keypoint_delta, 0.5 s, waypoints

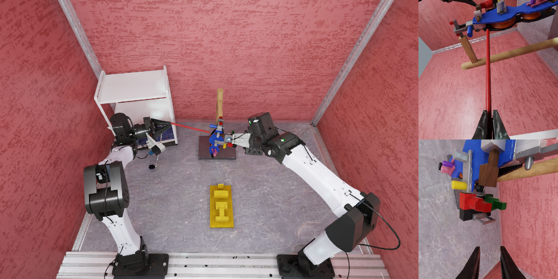R 153 624 515, -19 69 70, 9 -70 71, 24. L -166 616 581, 94 0 35, -9 96 25, 6. Camera 901, 1 77 63, 100 -1 0

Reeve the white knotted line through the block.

R500500500500496504499502498 L533508492499495503499507506
